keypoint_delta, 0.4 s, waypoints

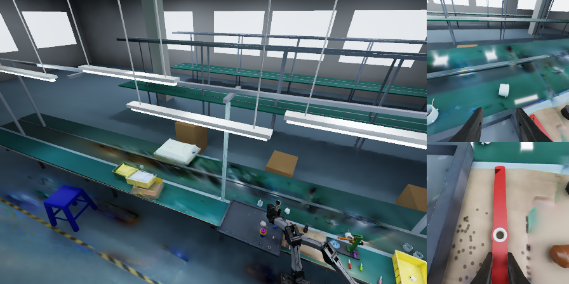R 717 1737 1091, 26 70 66, 94 -1 -35, 18. L 623 1550 1257, 68 23 69, 72 -5 -69, 42. Camera 1754, 0 54 84, 100 0 0

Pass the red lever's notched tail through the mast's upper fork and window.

R524426506510493501476498512 L500500500503500497497500503
